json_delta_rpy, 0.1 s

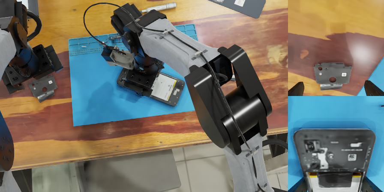R 365 -46 13, -1 1 -100, 86 -51 -1, 76. L 402 226 37, 7 0 -100, 35 -94 3, 91. Camera 15 -6 838, 35 -3 -94, -14 -99 -2

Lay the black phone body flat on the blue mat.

{"right": {"position": {"x": 0.7, "y": -1.3, "z": 1.1}, "rotation": {"roll": 0.8, "pitch": -0.6, "yaw": -0.4}, "grip": 0.71}, "left": {"grip": 1.00}}
